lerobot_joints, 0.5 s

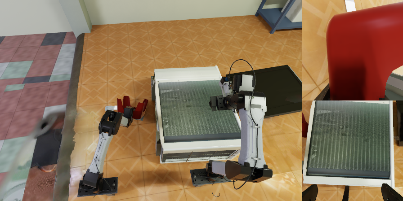R joints -12 76 99 -83 -7 -12, 274 -349 653, 51 1 -86, 2 -100 0, 92. L joints -19 162 90 23 -17 -92, 545 169 147, 69 7 -72, 71 -22 67, 54. Camera -130 10 1319, 56 -3 -83, -8 -100 -2
{"right_j1.pos": -12.2, "right_j2.pos": 75.7, "right_j3.pos": 99.0, "right_j4.pos": -83.3, "right_j5.pos": -6.6, "right_j6.pos": -11.5, "right_grip.pos": 100, "left_j1.pos": -19.5, "left_j2.pos": 161.6, "left_j3.pos": 90.4, "left_j4.pos": 22.7, "left_j5.pos": -17.1, "left_j6.pos": -92.0, "left_grip.pos": 59}

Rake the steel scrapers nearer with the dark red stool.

{"right_j1.pos": -12.2, "right_j2.pos": 75.7, "right_j3.pos": 99.0, "right_j4.pos": -83.3, "right_j5.pos": -6.6, "right_j6.pos": -11.5, "right_grip.pos": 100, "left_j1.pos": -21.0, "left_j2.pos": 152.8, "left_j3.pos": 72.5, "left_j4.pos": 22.9, "left_j5.pos": -16.6, "left_j6.pos": -92.9, "left_grip.pos": 16}
